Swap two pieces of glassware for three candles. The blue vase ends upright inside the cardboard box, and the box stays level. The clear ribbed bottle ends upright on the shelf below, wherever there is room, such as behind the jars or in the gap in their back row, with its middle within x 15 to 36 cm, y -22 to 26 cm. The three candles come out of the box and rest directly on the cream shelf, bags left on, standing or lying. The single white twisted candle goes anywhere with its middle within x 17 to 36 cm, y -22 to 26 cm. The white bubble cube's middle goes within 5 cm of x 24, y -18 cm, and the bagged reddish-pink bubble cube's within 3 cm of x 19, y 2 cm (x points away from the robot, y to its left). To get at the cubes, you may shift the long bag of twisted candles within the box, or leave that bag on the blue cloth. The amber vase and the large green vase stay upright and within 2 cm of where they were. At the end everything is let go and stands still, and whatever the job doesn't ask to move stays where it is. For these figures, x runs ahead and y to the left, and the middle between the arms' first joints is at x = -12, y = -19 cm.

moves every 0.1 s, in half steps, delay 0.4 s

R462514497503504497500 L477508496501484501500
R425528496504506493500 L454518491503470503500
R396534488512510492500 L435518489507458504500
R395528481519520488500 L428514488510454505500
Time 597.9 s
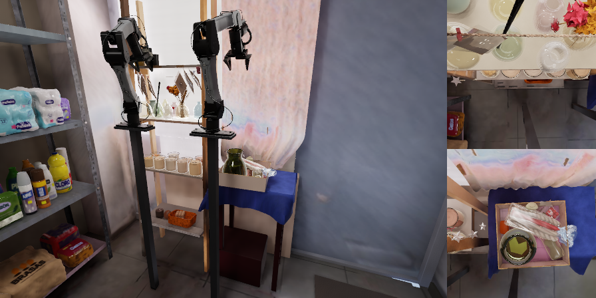C518 R521495566516588544594500465093 L386495591517589542594498467092

R406534478522526491500 L430512489510454505500
R419540480523530492500 L430514489508454503500
R430546483526530492500 L430516489508454503500
R433544486530530494500 L431516488508452503500
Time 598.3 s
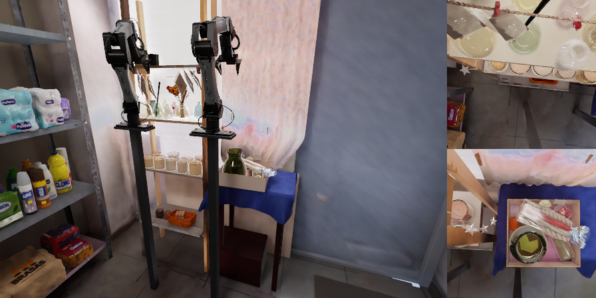C518 R505501567515588546596499472093 L379498590509589545598499481092

R432550498531530493500 L433514486508452503500
R432556509531530493500 L431514485508452503500
R430562527533532491500 L430514486508452503500
R428564540531532490500 L430516486508452503500
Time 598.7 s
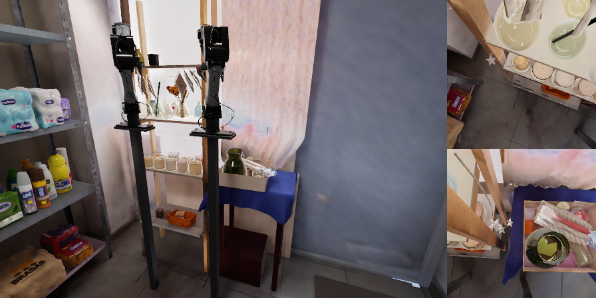C518 R488509564518584552596497472093 L368501589497587549600501504092

R425562551533530491500 L431514485508452503500
R424558557534528493500 L431514485508452503500
R421552562536526494500 L431512485508452503500
R420546567535524497500 L431512485508452503500
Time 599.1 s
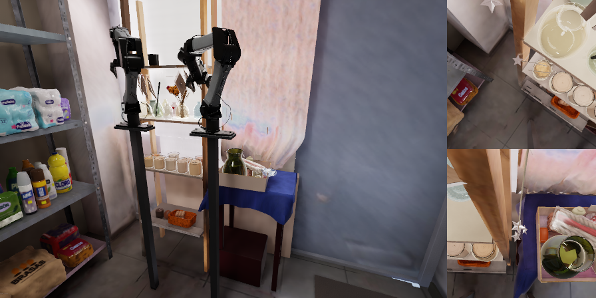C518 R469523565524576560595495468092 L356504587481584551595502532092

R429544574537520498500 L433512486507454502500
R436540584540518499500 L433512486508454500500
R477534581537514490500 L454508488506466500500
R510526578536512483500 L478506491501480499500
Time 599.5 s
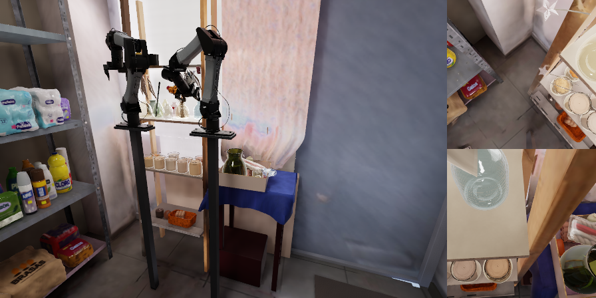C518 R454538573534568564591493459092 L344507586467581548584502554092

R533502573535508481500 L490502495501488499500
R553498566531506474500 L492496497501492501500
R545494537516504474500 L493496496501494501500
R536494513504504472500 L494496497
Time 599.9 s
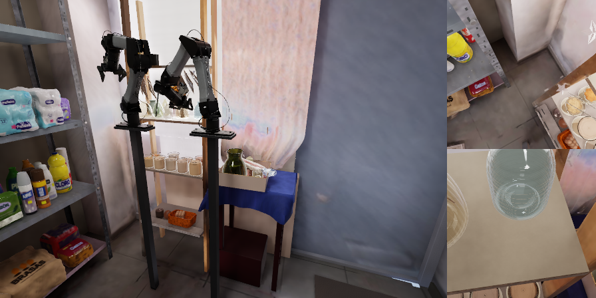C518 R443550585538558572588501453092 L336509585458580544572500569092

R521494502501504480500 L494496497
R517494503503504489500 L494496497
R514494503503504492500 L494496497
R514494503503504492500 L494496497
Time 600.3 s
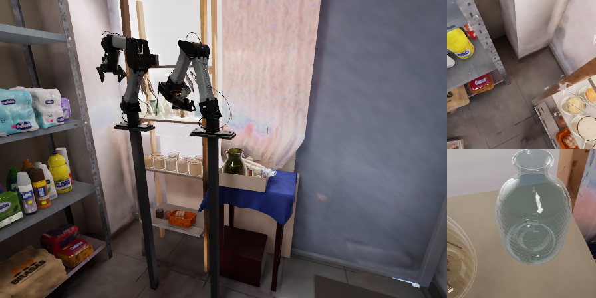C518 R447551595541545579588505452092 L335510585458580542571500571092

R514494503504506493500 L494496497
R514494503504506493500 L494496497
R514494503504506496500 L496496498
R514496503504506496500 L497496500
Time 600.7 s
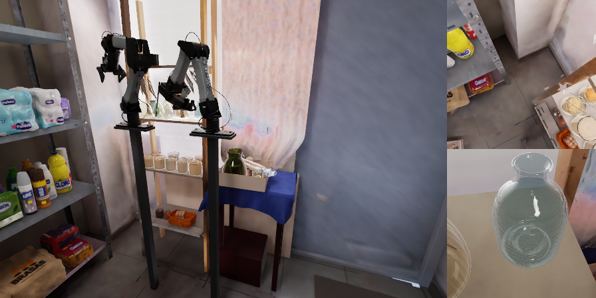C518 R447550595542544579588501452092 L335510585458580542571500571092

R514496503504506496500 L497496500
R514496503503506494500
R514496503503504494500
R514496503504504496500
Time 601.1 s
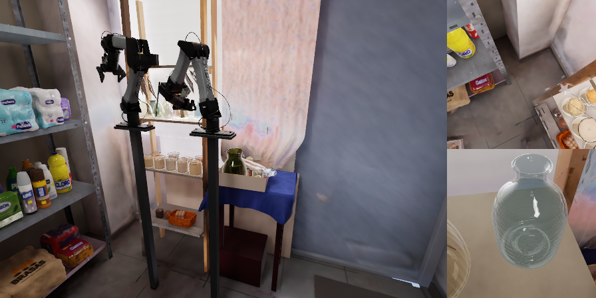C518 R447550595543544579588500453092 L335509584457580542570500572092

R514496503504506496500 L499496501
R514494503504506496500
R513494505504506496500
R513494505504506496500
R522490532501508501500
R528488559498510507500
R533494573493510510500
R526500574487506512500
R523508566484502512500
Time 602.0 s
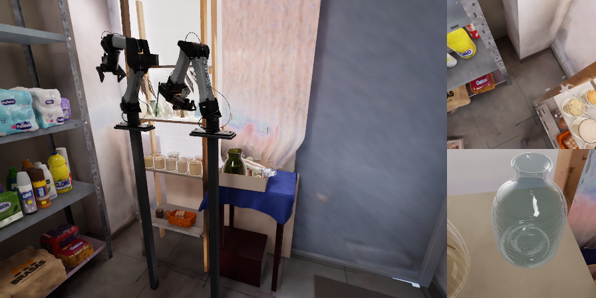C518 R447551594542544579588500453092 L335509584457580542569500572092

R525514562483500511500
R513508543488498508500
R510502540488496508500
R509498539488494508500
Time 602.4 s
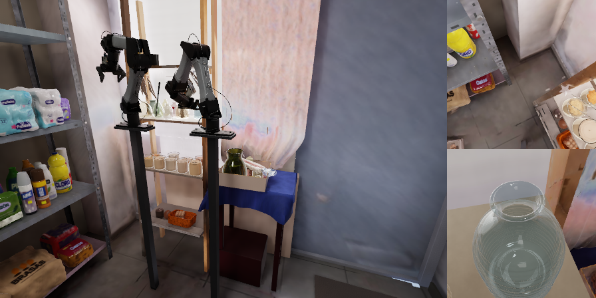C518 R455551604546550574585501447092 L335509584456580542569500572092

R507494537493496507500
R509494536493496507500
R506494533493496507500
R509492533496496507500
